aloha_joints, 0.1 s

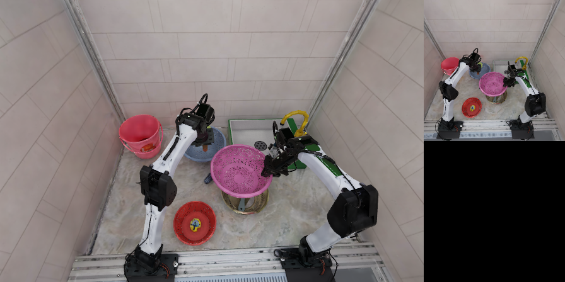R joints 12 92 81 -71 -23 22, 297 -172 176, 5 41 -91, 13 90 41, 12. L joints -26 124 131 -73 -3 -29, 456 85 218, 40 -15 -90, 0 99 -17, 25. Camera -126 82 909, 65 -3 -76, -4 -100 1
[-0.454, 2.156, 2.295, -1.270, -0.044, -0.507, 0.27, 0.211, 1.602, 1.422, -1.231, -0.410, 0.386, 0.13]

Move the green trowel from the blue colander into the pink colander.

[-0.556, 2.050, 2.291, -1.362, 0.024, -0.336, 0.00, 0.211, 1.602, 1.422, -1.231, -0.410, 0.386, 0.00]
